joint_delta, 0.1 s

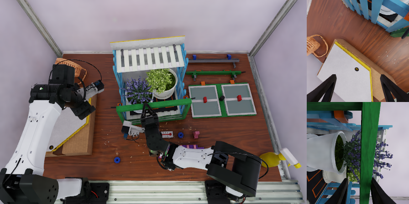R joints 64 106 46 58 53 -89, 307 38 183, 98 21 -2, 2 1 100, 41. L joints -1 85 82 -66 2 53, 331 287 195, 33 -5 -94, -78 -58 -24, 83. Camera 9 11 875, 42 0 -91, -2 -100 -1

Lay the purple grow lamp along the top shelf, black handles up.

R499493499511490495501 L500500500500500500501
